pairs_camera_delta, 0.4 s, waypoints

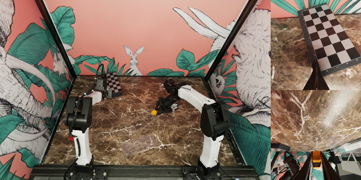R 139 141 886, -53 64 56, 25 74 -62, 25. L -219 20 1050, -2 -4 100, 100 3 2, 0. Camera 878, 2 -63 -77

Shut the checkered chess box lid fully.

R: position x=+0 y=+0 z=+0 rotation rx=-0.1 ry=+0.0 rz=+0.0 grip=-4 | L: position x=+5 y=-13 z=-31 rotation rx=-0.6 ry=+0.5 rz=+0.2
